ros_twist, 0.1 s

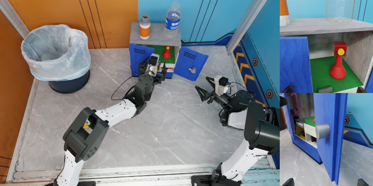R 428 -306 123, 78 62 -4, 62 -79 -1, 75. L 503 -81 207, 94 -35 0, -35 -94 -1, 76. Camera 2 18 860, 47 -3 -88, -5 -100 0

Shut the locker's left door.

right_twist: {linear: {x: 0.000, y: 0.000, z: 0.000}, angular: {x: 0.00, y: 0.00, z: 0.00}}
right_gripper: {position: 0.076}
left_twist: {linear: {x: 0.023, y: -0.003, z: -0.002}, angular: {x: 0.00, y: 0.00, z: 0.00}}
left_gripper: {position: 0.076}
